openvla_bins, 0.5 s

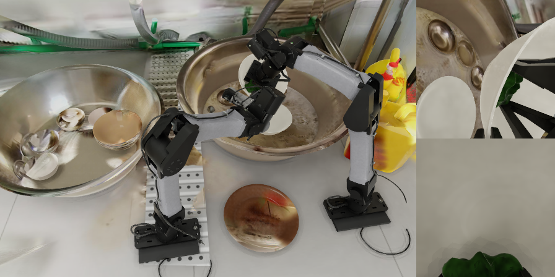R 160 -187 1089, -21 18 96, 87 48 11, 53. L 154 -130 1049, 5 -47 88, 42 -79 -44, 7. Camera 944, 0 -66 -75

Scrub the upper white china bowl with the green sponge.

170 108 135 132 153 124 138 128 128 128 129 129 127 0
